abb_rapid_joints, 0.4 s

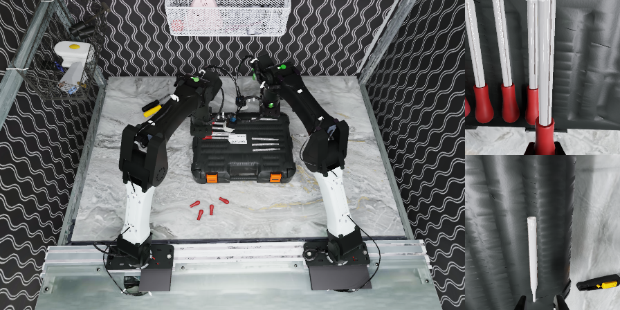R joints 24 138 139 -79 7 -62, 472 -111 127, 22 -2 -98, 97 -6 22, 20. L joints -26 123 113 -77 -1 65, 385 117 126, 5 0 -100, -100 2 -5, 10. Camera -148 40 944, 48 -2 -88, -2 -100 2
T_ROB_R: MoveAbsJ [24.4,138.4,138.9,-79.1,6.8,-62.3], vmax, fine, tool0;
T_ROB_R: g_MoveTo 20.0;
T_ROB_L: MoveAbsJ [-26.2,123.1,112.7,-76.7,-1.2,64.6], vmax, fine, tool0;
T_ROB_L: g_MoveTo 10.5;

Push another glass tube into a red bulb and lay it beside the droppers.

T_ROB_R: MoveAbsJ [24.5,137.5,137.9,-79.1,6.7,-62.2], vmax, fine, tool0;
T_ROB_R: g_MoveTo 20.3;
T_ROB_L: MoveAbsJ [-26.7,123.2,112.0,-79.4,0.1,64.8], vmax, fine, tool0;
T_ROB_L: g_MoveTo 0.0;
